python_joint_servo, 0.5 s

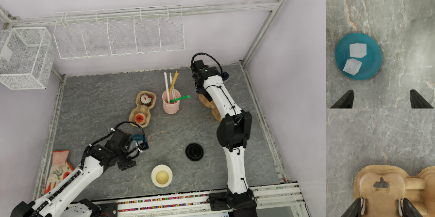R joints 10 138 131 -76 29 72, 502 -296 99, 18 -46 -87, -90 -44 4, 55. L joints -33 79 49 -42 6 42, 227 130 78, 18 -25 -95, -96 -25 -11, 73. Camera 54 -17 895, 43 -2 -90, -9 -100 -2
right.servo_j([0.179, 2.416, 2.285, -1.319, 0.512, 1.259])
right.gripper.move(0.055)
left.servo_j([-0.581, 1.380, 0.848, -0.729, 0.111, 0.726])
left.gripper.move(0.073)

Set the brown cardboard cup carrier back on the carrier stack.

right.servo_j([0.203, 2.036, 2.122, -1.317, 0.371, 0.782])
right.gripper.move(0.051)
